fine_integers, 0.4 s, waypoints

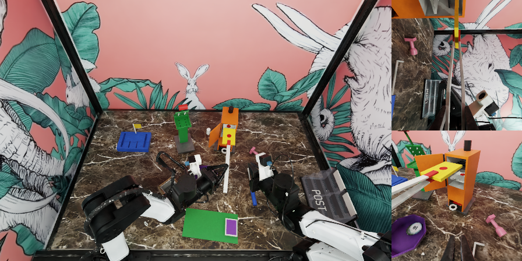R 302 -159 161, 90 36 -25, 37 -93 0, 8. L 271 -51 192, 62 -78 1, -1 0 100, 21. Camera -129 65 887, 64 -1 -77, 0 -100 2
30241,-15927,16092,-22745,-4383,-17688,830,27109,-5125,19171,15013,5167,5332,2145

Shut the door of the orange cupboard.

30154,-15959,16092,-22797,-4387,-17691,836,28422,-5156,18868,15120,5153,5196,867
